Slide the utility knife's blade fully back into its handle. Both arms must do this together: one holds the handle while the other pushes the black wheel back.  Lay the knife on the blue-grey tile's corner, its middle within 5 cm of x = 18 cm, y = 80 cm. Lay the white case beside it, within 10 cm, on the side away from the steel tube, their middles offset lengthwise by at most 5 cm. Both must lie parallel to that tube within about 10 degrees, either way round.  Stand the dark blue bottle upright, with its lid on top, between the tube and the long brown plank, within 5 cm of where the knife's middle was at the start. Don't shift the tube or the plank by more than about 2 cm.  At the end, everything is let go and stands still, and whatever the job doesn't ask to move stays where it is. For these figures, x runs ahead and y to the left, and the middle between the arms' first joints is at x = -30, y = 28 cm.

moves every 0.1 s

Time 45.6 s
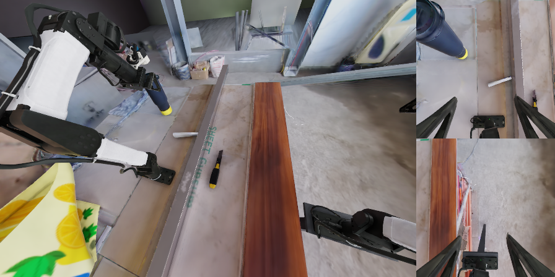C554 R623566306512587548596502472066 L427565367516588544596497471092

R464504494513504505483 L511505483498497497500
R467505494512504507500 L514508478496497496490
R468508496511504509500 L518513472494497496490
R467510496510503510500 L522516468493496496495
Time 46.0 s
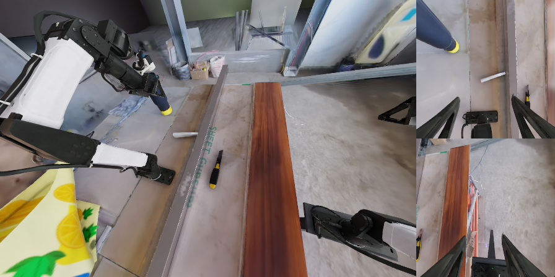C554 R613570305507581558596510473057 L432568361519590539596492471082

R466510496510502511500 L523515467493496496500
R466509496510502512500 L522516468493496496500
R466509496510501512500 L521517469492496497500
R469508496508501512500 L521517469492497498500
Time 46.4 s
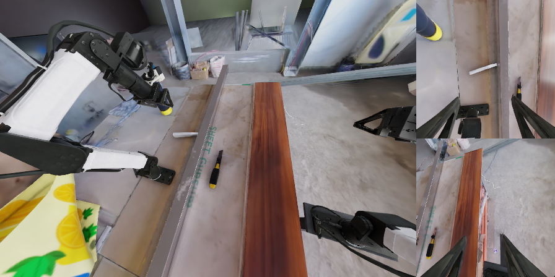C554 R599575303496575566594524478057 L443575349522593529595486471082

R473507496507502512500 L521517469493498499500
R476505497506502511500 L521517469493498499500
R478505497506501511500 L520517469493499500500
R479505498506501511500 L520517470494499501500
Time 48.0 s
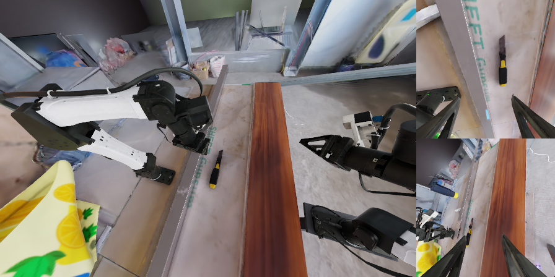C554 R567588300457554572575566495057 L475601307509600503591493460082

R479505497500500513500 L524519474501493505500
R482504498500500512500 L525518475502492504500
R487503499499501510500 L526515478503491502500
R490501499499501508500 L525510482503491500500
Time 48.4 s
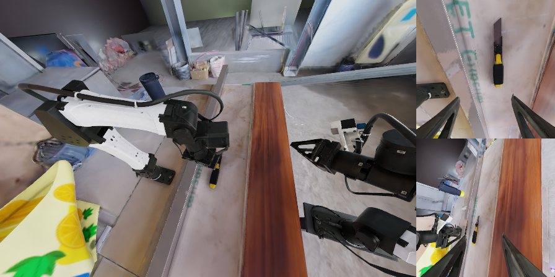C554 R561591300450550571568574496057 L481609297501600503593500463082

R491499499500501507500 L522507486503492500500
R494498500501501505500 L517503492503494499500
R498497500501501504500 L514505495503495498500
R500496501501502502500 L512506496502496497500
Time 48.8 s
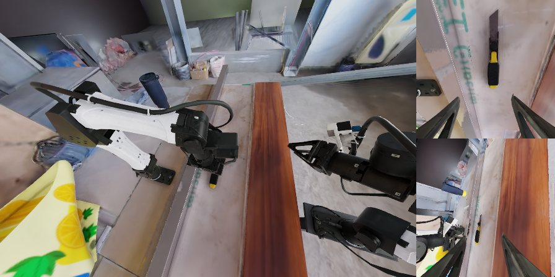C554 R559592299448548570565576495057 L484611294499600504595503468082

R500495501 L511507497502497498500
R500495501 L508508497502498500500
R500494501 L506508498502498500500
R500495501 L506508498
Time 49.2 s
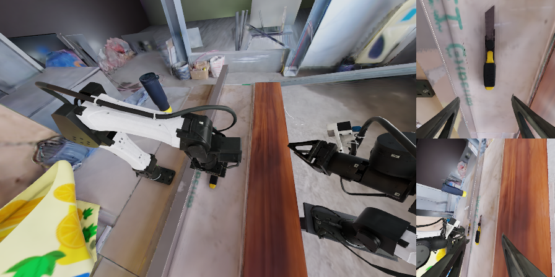C554 R559592299449548571564576494057 L487614292500600505595502470082

R500496501 L506508498
R500497501 L504510498503499501500
R500497500 L501509500503499502500
R500498500 L501506501503499501500
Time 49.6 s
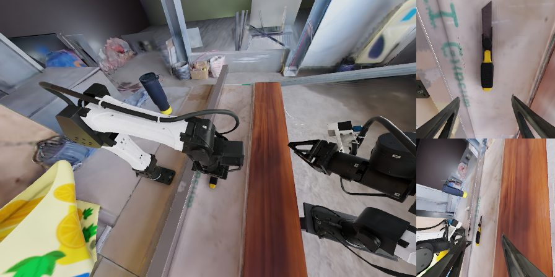C554 R560591300449548572564577495057 L488615291500600505595502470082

R499498500 L501503502
L501503502
L501503502
L501503502
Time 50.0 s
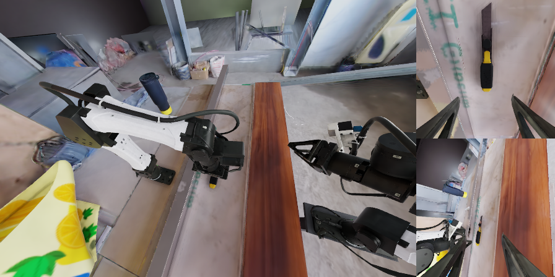C554 R559591299449547572564577495057 L488615291500600506596502471082

L500503502
L499502501
L499502501
hold
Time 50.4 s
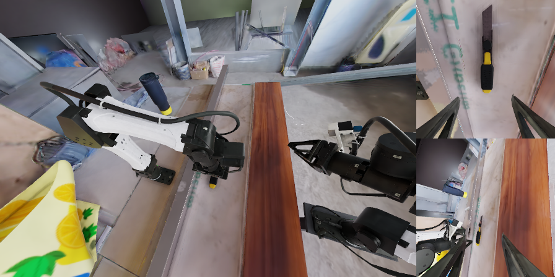C554 R559591299449547572564577495057 L488616292500600507596502471082

hold
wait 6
L502513498
L504526497
L501536497
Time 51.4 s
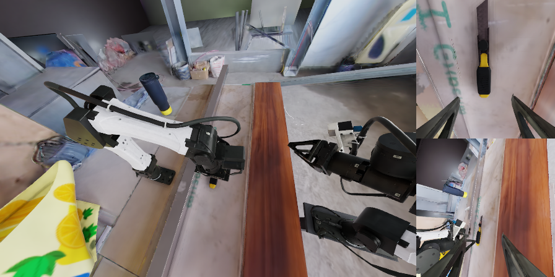C554 R559591299449547572564577495057 L490620291502600507596501471082

L498538498
L497532499
L497526500
L498518500
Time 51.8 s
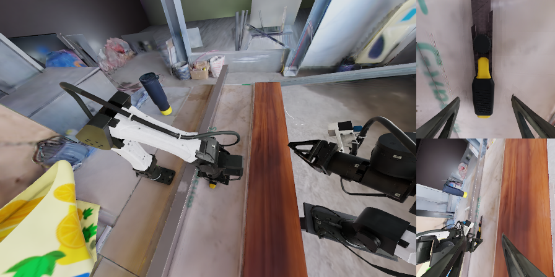C554 R559591299449547572564577495057 L490632291500600507596502471082

L498512500
L499506500
L499502500
L499502500
L499502500
L499502500
L499501500
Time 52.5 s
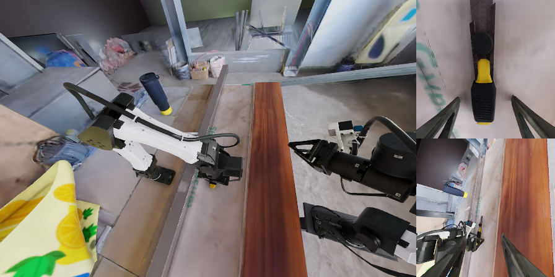C554 R559591299449547572564577495057 L490635291500600507596502471082

L499501500499500501460
L499501500499500501460
L499501500499500500460
L499501499499500500460
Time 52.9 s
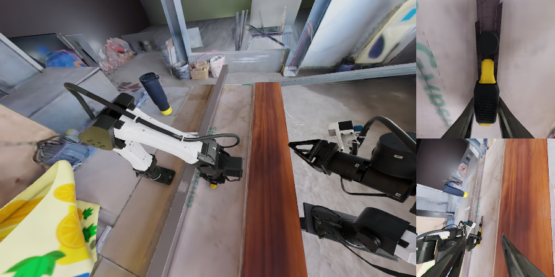C554 R559591299449547572564577495057 L490635291500600507596502471033

L499500499499500501467
L499500499500500501468
L499500499499500500468
R495502499500499503500
R489505499499498506500
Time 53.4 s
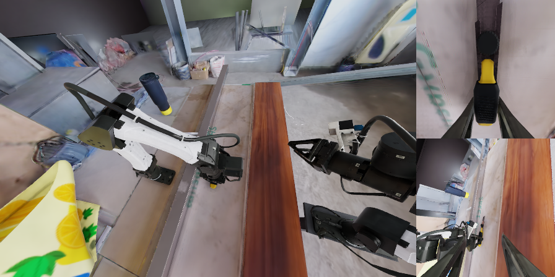C554 R558589300447544573561579497057 L490635291500600507596502471033

R477515496497497511500
R469528493493495514500
R465542491487495515500 L499490500
R466546491485496515500 L499479500
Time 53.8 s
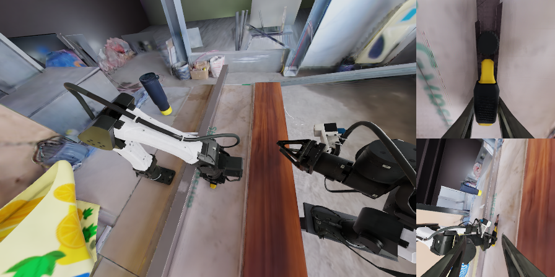C554 R546588300434530569544590504057 L489635291498600507596504471033

R467544491484497515500 L501464500500501499490
R470544491484497514500 L510450499500502495490
R484538493486499508500 L520454499499502490490
R487537496487500505500 L521452502499508489490
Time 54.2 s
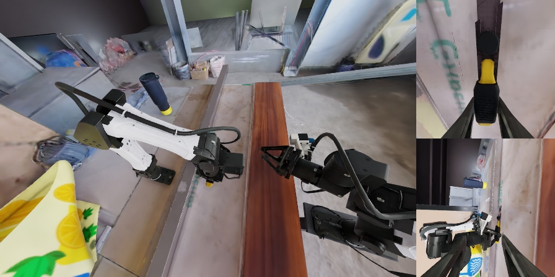C554 R536595299427524564529596497057 L486627291493600507595508471033

R484531499489499506500 L515450505499514492490
R485532498489499504500 L515451507499515492490
R482534504489499502500 L517453510499518490490
R477529510491499503500 L514458513499522491490
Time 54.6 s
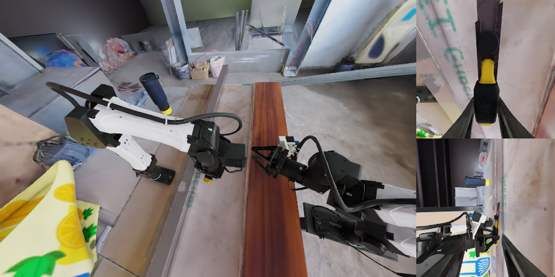C554 R528599301424520561519598491057 L487617292494600506590508457033

R482526510492499501500 L512466511499519492490
R481515514495499500500 L512469510499519492490
R480506517497499500500 L511471509499518492490
R480506520 L511471509500516492490
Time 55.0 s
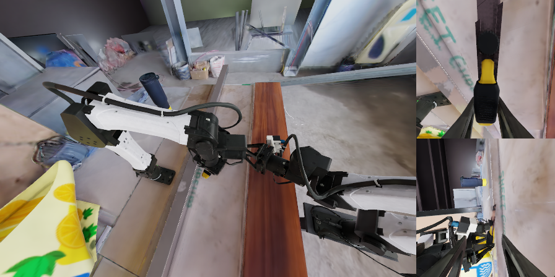C554 R520603307424522561518598487057 L488613295495600505581508441032

R485507517 L511471509500514491490
R488508513 L511472508500512491490
R491508512 L510474508500510491490
R493508510 L510475507500509491490
